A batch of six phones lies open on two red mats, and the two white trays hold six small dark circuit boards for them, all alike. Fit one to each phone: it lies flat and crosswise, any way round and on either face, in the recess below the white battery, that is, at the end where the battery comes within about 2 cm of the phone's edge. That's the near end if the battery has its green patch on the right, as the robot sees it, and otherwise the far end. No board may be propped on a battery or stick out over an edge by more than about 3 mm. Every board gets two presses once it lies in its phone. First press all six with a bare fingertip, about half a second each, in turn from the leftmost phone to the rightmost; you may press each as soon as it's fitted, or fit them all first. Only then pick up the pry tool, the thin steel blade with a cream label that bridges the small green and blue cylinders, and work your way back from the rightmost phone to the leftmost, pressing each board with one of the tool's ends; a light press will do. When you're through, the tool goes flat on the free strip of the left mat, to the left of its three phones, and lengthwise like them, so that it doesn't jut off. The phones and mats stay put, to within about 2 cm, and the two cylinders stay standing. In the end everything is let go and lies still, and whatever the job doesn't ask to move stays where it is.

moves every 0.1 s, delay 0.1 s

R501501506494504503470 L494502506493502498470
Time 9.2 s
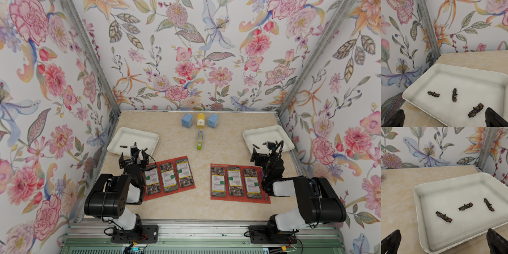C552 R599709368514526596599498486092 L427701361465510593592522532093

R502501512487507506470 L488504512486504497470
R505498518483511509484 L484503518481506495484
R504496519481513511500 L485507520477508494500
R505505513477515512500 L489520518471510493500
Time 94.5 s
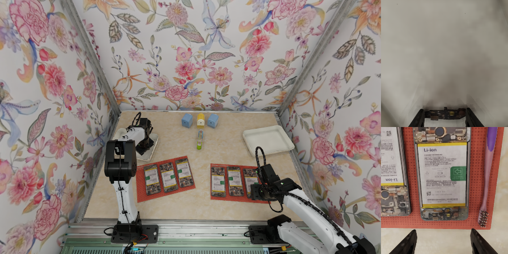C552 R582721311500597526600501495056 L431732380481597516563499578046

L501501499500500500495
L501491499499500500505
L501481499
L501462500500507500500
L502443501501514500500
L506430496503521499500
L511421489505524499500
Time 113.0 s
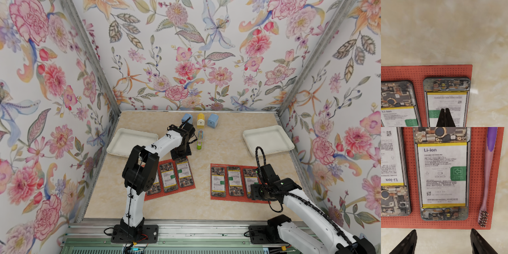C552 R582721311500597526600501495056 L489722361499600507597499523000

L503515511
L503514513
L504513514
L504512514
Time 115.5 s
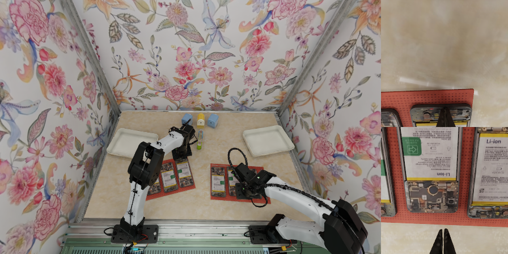C552 R563722311500599517600500497000 L490731365500600507597498523000

R457497506497505500500 L494511488
R467498506498505500500 L494511488
R468498504498505501500 L494511488497500502500
R466499502496505501500 L494511488497500502500
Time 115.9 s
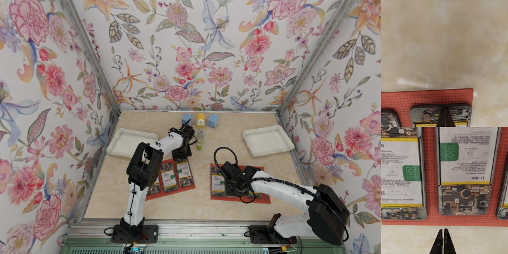C552 R551722314501599515600500495000 L490731365501600509597497523000

R457500501495504500500 L494511488497500502500
R470501499495503500500 L494511488497500502500
R479511497495503499500 L494511488496500503500
R486521496494503499500 L494511488496500503500
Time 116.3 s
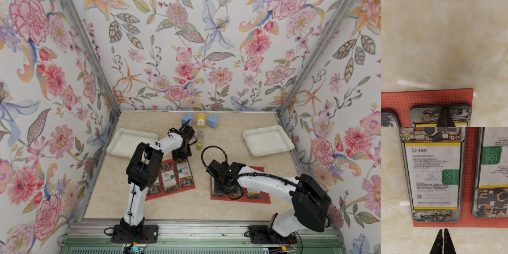C552 R540722315499599512600501493000 L490731365502600509597496523000

R489519496495503499500 L496503491496500503500
R491511498497502500500 L497496494496500503500
R493502500 L497487494496500503500
R495500499 L497480495497500502500
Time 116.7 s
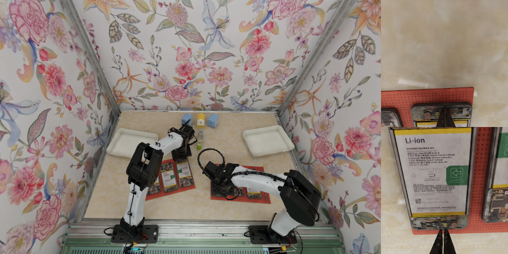C552 R538727314502600508600499491000 L490730365501600508597497523000

R496500499 L494473493497500502500
R496500499 L490467491497500502500
R497500499 L478464488
L467462487
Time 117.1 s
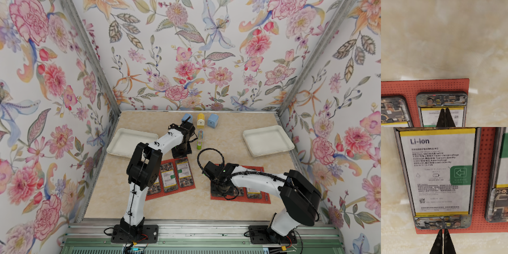C552 R537726315500600508600500490000 L489725365500600506597499522000

R501501499 L465465486
R501501499 L461472484
L459481481
L460487481
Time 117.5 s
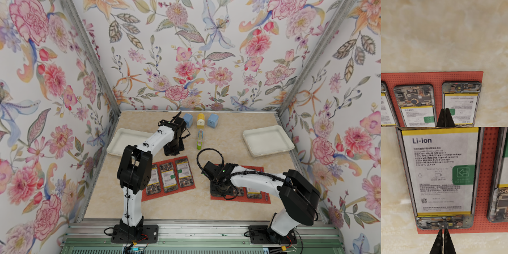C552 R536727314501600508600500490000 L479716364500600507597498524000

L462487483499502501538
L468486485501503500538
L473487486501503500524
L478488487
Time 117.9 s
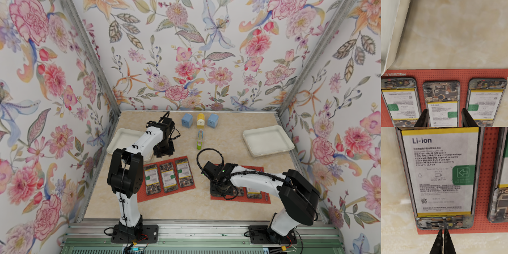C552 R536727315501600508600500490000 L467714360499600505597500524038

L484490490
L487491489
L489492490
L489491490
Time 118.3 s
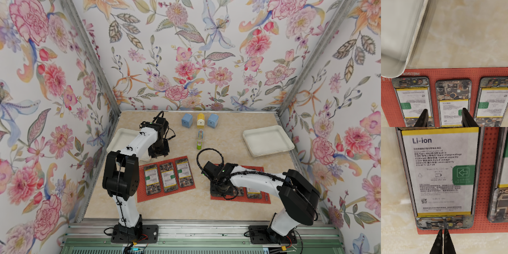C552 R536727315501600508600500490000 L462713359499600505597500523038

L489491490
L489491489
L489491489
L491492489
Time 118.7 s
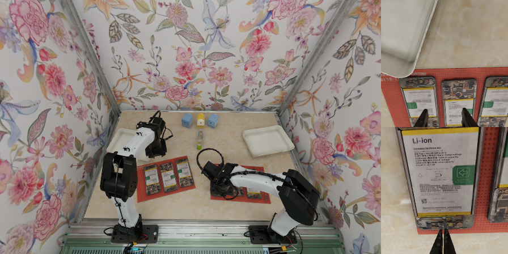C552 R536727315501600508600500490000 L458712359499600506597500523038

L494493490
L497494491
L498494491
L498494491
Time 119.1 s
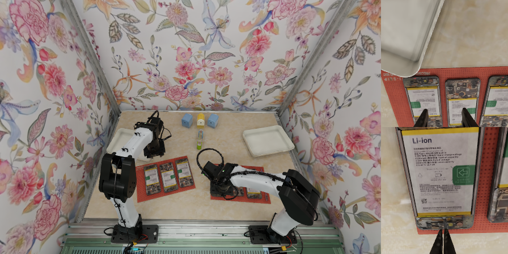C552 R536727315501600508600500490000 L457712358499600506597500522038

L498494493
L499496496
hold
hold
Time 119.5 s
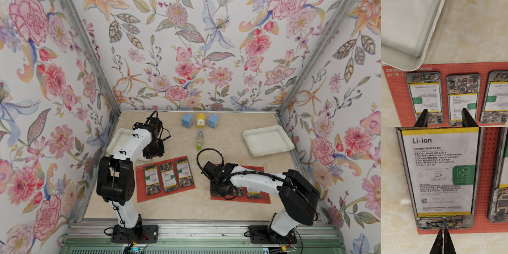C552 R536727315501600508600500490000 L457710357499600506597499522038

hold
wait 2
R500505501
R499509502
R502513500
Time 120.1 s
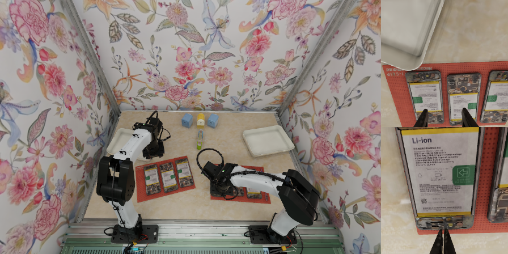C552 R536727314501600507600500490000 L457710356499600506597499522038

R504515497
R507514495
R509513494
R506509496
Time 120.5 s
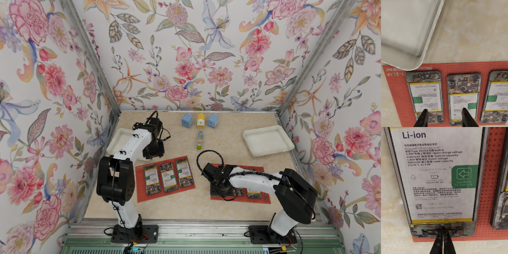C552 R537730314501600507600499490000 L457710356499600506597499522038

R505508496
R505508496
R505508496
R503502498
R501495500
R501487500
R500478500
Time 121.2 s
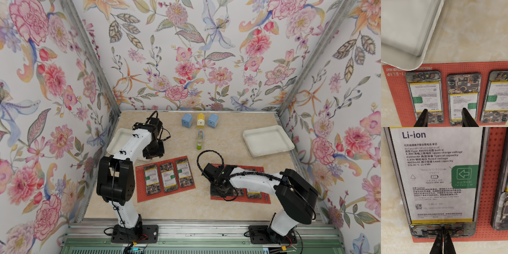C552 R537730314501600508600500490000 L457710356499600506597499522038

R508474509
R516472518
R524479528500499500500
R529486534
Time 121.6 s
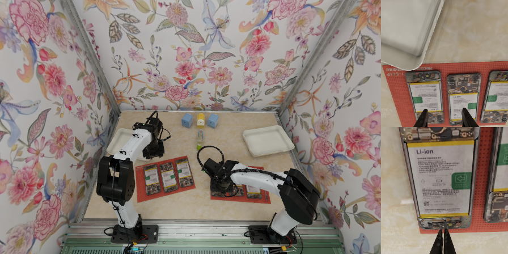C552 R537724318501600508599500489000 L457710356499600506597499522038

R530493534500496500500
R521495524500495500500
R519497525500494500500
R520499528499494500500
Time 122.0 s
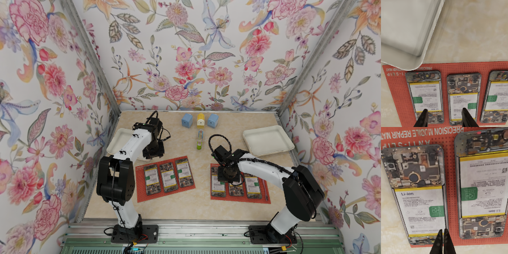C552 R546721329501600508599501488000 L457710356499600506597499522038

R524501534499495500500
R521501527499496500500
R519501526499495500500
R517500525499495500500
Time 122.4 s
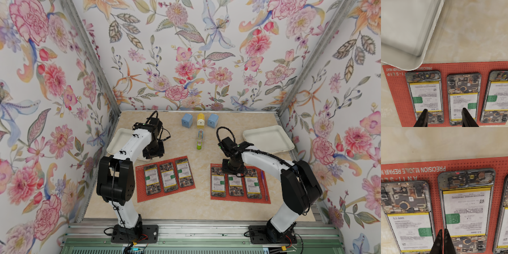C552 R552721339501600508599500489000 L457710356499600506597499522038

R517500526499495500500
R518501523499496500500
R514501516499496500500
R510505511499497501500
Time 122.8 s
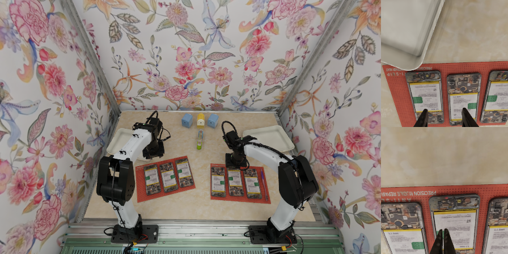C552 R557721347501600508600500491000 L457710356499600506597499522038

R507508507499497501500
R506510506
R505510506
R504510507
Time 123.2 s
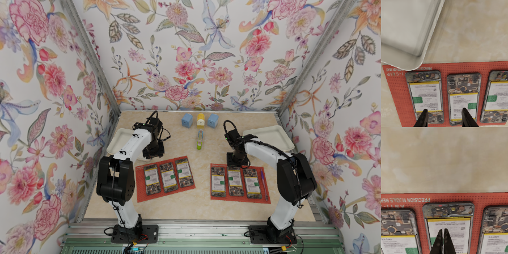C552 R559723349501600507600500493000 L457710356499600506597499522038

R505510507
R505511507
R505509506
R504508503
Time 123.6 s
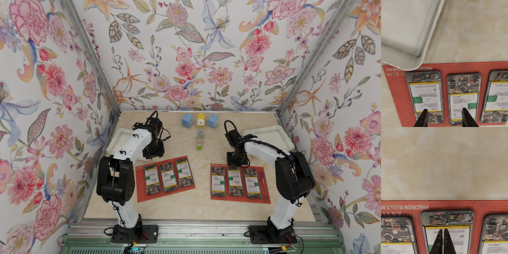C552 R560725350500600507600500493000 L457710356499600506597499522038

R503506502
R503505501
R503505500
R503505500
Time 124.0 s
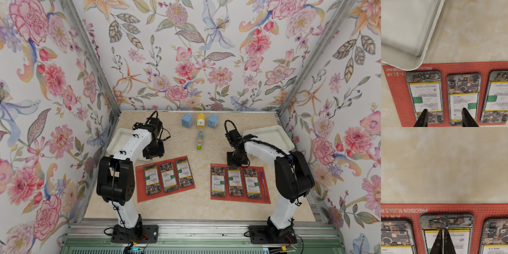C552 R560725351500600507600500494000 L457710356499600506597499522038

R503505499
R502504498
R501503498
hold
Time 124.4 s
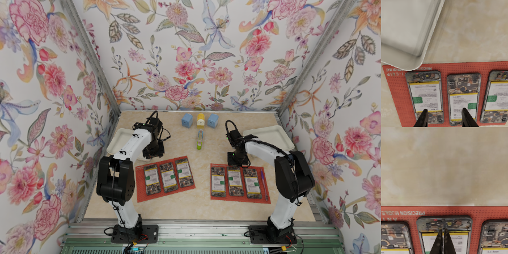C552 R561726351500600507600500494000 L457710356499600506597499522038

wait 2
R500505501
R499510503
R500513498
R502514493
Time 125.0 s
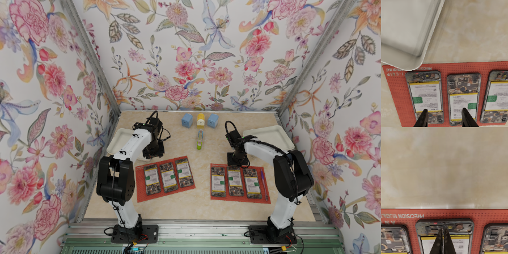C552 R561728351500600507600500494000 L457710356499600506597499522038

R503510491
R503509491
R503509491
R503508491
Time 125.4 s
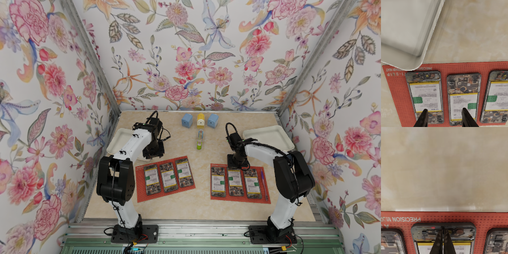C552 R561730351499600510600502494000 L457710356499600506597499522038

R503508491497500498500
R503508491497500498500
R502501494497500498500
R500495498496500499500
R500486498496500499500
R500478499
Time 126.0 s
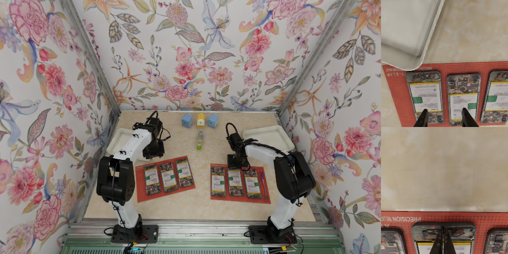C552 R561730350499600509600501494000 L457710356499600506597499522038

R506474488
R512473478
R518476466
R522480460
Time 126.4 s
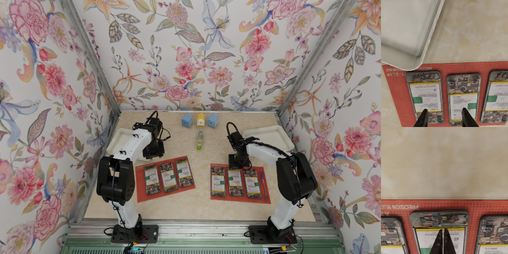C552 R563726347500600507600500494000 L457710356499600506597499522038

R523487458
R516491472
R515492473
R515492472
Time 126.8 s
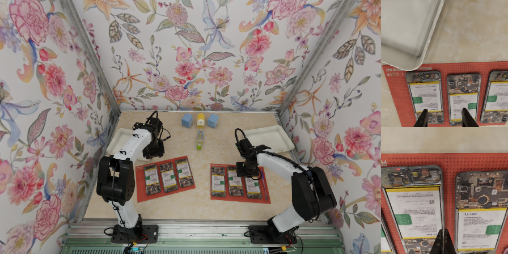C552 R570724335501600505600500494000 L457710356499600506597499522038

R520492464
R514491475503499501500
R514492476
R513495475
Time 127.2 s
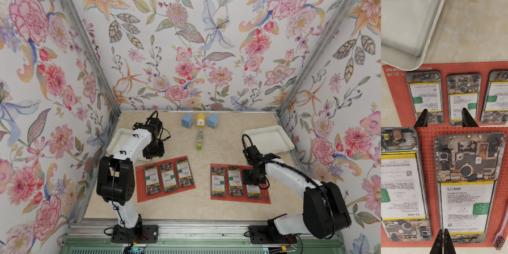C552 R575723325500600506600500494000 L457710356499600506597499522038

R515496472
R513494475
R510494481
R507499485
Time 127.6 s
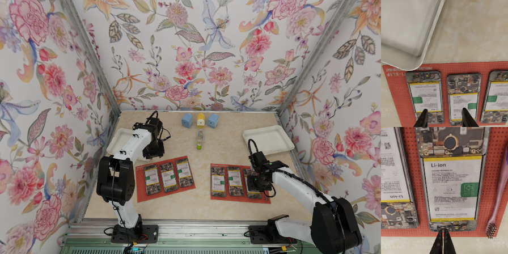C552 R579723317500600507600500494000 L457710356499600506597499522038

R505503489
R504505491
R502504495
R501503498
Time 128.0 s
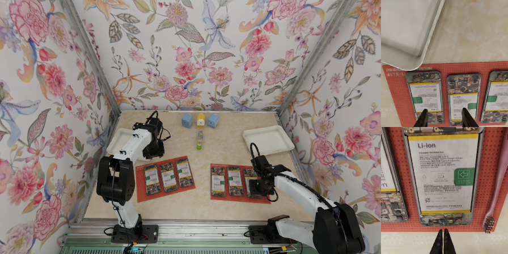C552 R581725313501600505600500494000 L457710356499600506597499522038

R501503499503500501500
R501503500504500501500
R501500501504500501500
R500498503504500501500
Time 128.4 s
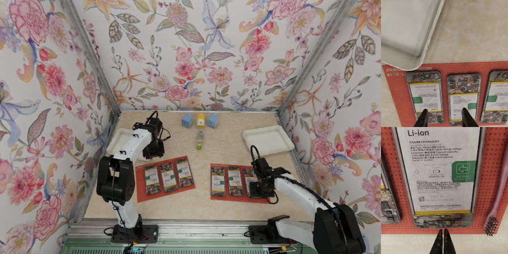C552 R582727311501600504600499494000 L457710356499600506597499522038

R499496504504500501500
R499496504503500501500
R499496503
R499496502
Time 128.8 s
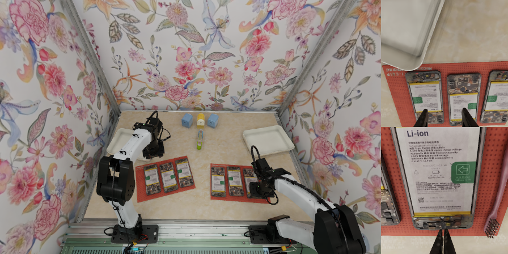C552 R582728312501600505600500494000 L457710356499600506597499522038

R499496502
R499497502
hold
hold
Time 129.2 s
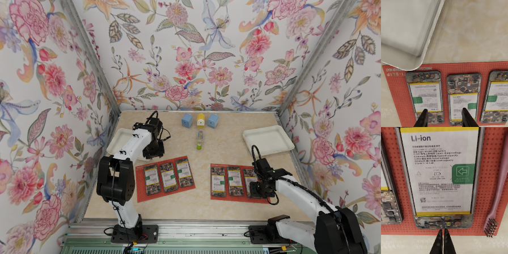C552 R582727312500600507600500495000 L457710356499600506597499522038

hold
R499504502
R499509504
R500512501
R501515496
R502513493
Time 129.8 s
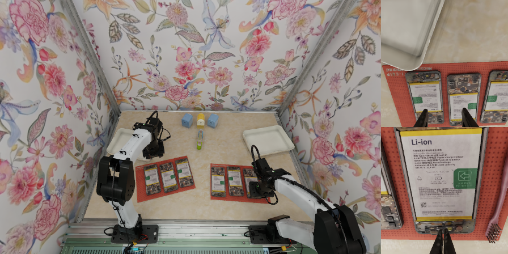C552 R582729313500600508600501495000 L457710356499600506597499522038

R501510494
R501507497
R501506497
R501506497
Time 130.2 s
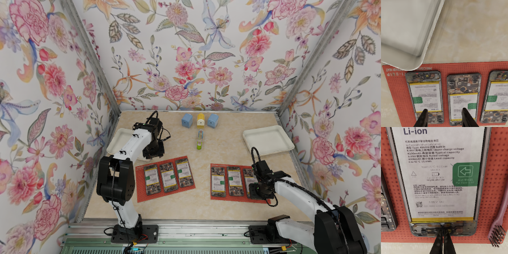C552 R582730311500600508600501495000 L457710356499600506597499522038

R501506497
R500501499
R499495502
R499486502
R499478502
R499466502
R500459499501500499500
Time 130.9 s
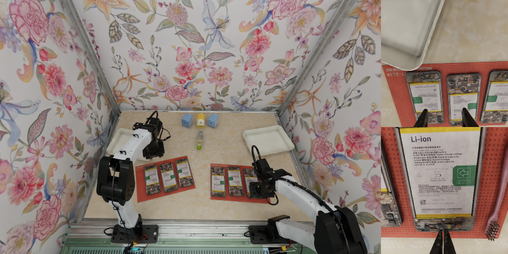C552 R582726313500600508600501495000 L457710356499600506597499522038

R496449501503501499500
R493442503505502498500
R484456512505502498500
R480474519504504497500
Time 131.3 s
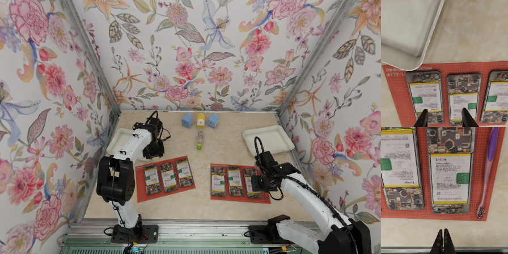C552 R579710316497599516600503496000 L457710356499600506597499522038

R478491523503505496500
R476498528504506496538
R473496536508506497538
R471494542511506498524
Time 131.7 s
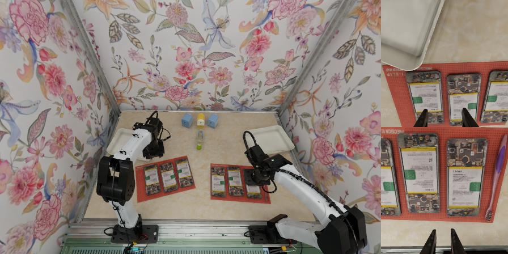C552 R571707322500599517600501496025 L457710356499600506597499522038

R480494534510506499500
R479495534511505499500
R477495536511505498500
R470496542512504498500
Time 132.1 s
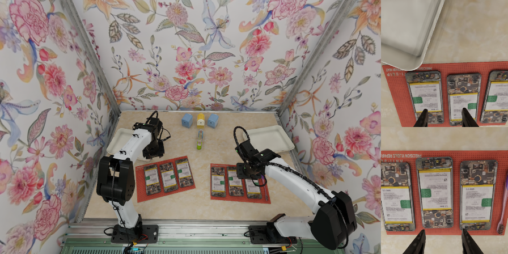C552 R564707330501597523600500494037 L457710356499600506597499522038

R477496534510504499500
R478496534510505499500
R476494536511505499500
R469495542512504499500
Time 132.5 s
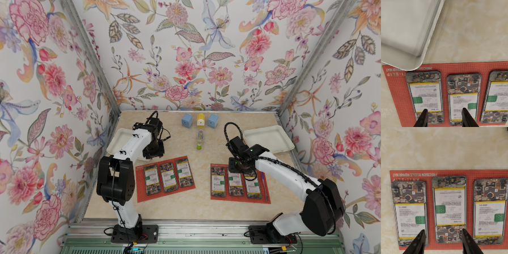C552 R556707339502596529600500493037 L457710356499600506597499522038

R477496533510504499500
R477496533510504499500
R476496535511504499500
R469496541512504499500
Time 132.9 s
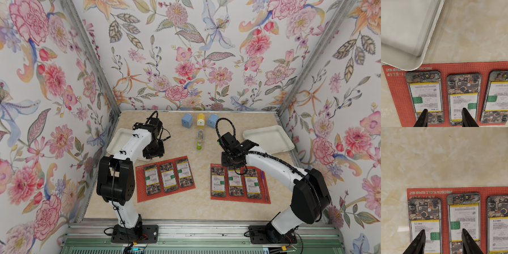C552 R549707348503594534600500492037 L457710356499600506597499522038

R476497532510503499500
R476497532510504499500
R475496534510504499500
R469496541511504498500
